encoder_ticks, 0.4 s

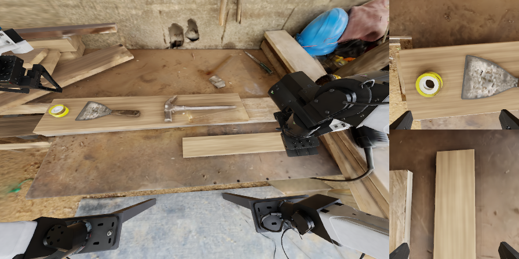R joints 13 78 51 -62 32 104, 228 -348 112, 13 -51 -85, -99 -2 -14, 94. L joints 18 108 102 -71 6 19, 393 422 184, 26 -1 -96, -3 -100 1, 94. Camera 103 -7 451, 44 -7 -90, -8 -100 4
2197,2937,2631,1337,2411,3234,94,2256,3273,3212,1243,2114,2265,94

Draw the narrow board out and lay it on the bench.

2197,2939,2639,1324,2425,3235,94,2256,3273,3212,1243,2114,2265,94
